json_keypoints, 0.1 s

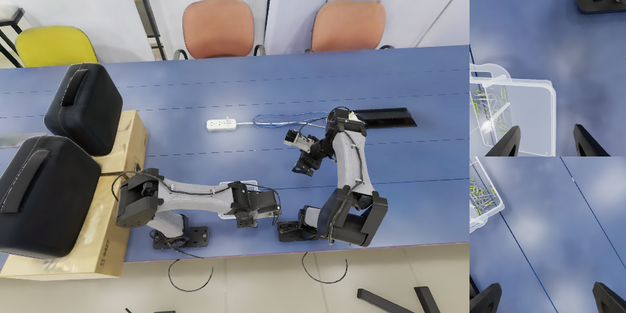R 217 -219 160, 24 38 -89, 86 -50 2, 92. L 57 -23 56, 18 -14 -97, -98 1 -18, 55. Camera -182 19 835, 54 0 -84, -5 -100 -3
{"right": {"points": [187.6, -264.2, 267.2, 168.3, -190.4, 159.0, 265.0, -246.7, 161.3]}, "left": {"points": [36.1, -5.8, 172.6, 20.1, -22.6, 48.9, 94.2, -23.5, 62.4]}}

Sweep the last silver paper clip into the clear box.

{"right": {"points": [187.5, -264.2, 267.2, 168.3, -190.4, 158.9, 265.0, -246.7, 161.2]}, "left": {"points": [36.3, -1.7, 224.9, 18.9, -15.9, 101.0, 93.9, -16.8, 114.0]}}
